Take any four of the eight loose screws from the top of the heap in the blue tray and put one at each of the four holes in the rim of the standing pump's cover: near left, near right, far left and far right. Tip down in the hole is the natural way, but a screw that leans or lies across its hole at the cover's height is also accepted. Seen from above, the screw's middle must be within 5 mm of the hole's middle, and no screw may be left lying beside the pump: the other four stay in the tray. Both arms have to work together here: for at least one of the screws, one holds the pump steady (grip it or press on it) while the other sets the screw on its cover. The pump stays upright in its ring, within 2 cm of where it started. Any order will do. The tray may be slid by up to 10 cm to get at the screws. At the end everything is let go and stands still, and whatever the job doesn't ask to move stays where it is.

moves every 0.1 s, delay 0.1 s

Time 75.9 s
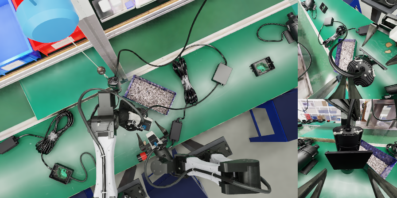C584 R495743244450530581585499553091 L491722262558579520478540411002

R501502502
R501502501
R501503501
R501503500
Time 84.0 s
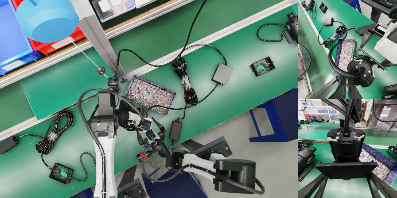C584 R493744249450530581585498553081 L491722262558579520478540411002

hold
hold
R500500499500500500504
hold
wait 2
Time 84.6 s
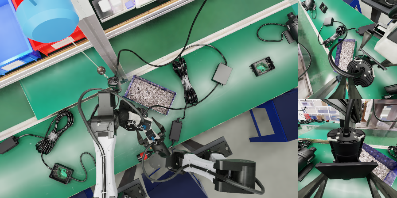C584 R493744249450530581585498553081 L491722262558579520478539411002

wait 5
L500503501
L500505502
L501506502
L501506503
L501505504
L501504503
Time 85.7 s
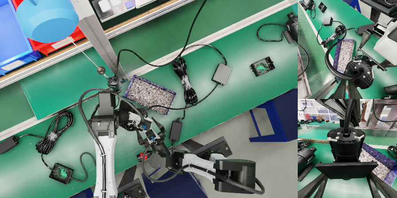C584 R493744249450530581585498553081 L491724262558579519478539410002

L501502503
L501502503
L501501503
L501501503
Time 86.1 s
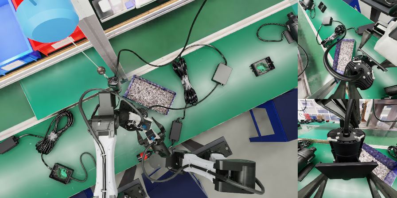C584 R493744249450530581585498553081 L491724262558579519478539410002

L501501502
L501501502
L500501501
hold
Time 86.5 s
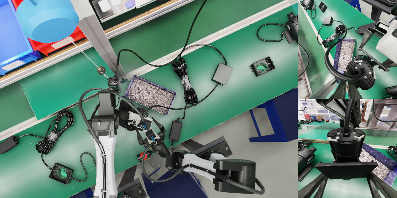C584 R493744249450530581585498553081 L491724262558579520478539411002

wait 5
L500501501
L500501502
L500500502
L500499502
L500498502
L500498502
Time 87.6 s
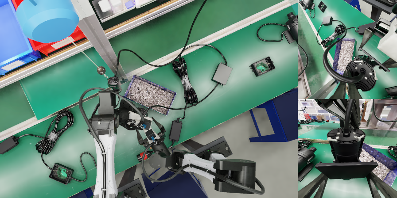C584 R493744249450530581585498553081 L491725263558579520478539411002

L500498502
L500498502
L500498502
L500498502
L500498501
L500498501
L500498501
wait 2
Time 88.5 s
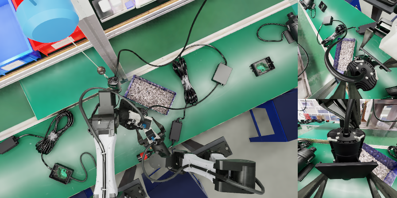C584 R493744249450530581585498553081 L491725263558579520478539411002

hold
hold
hold
L500500499
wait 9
L500500498
hold
hold
hold
hold
hold
hold
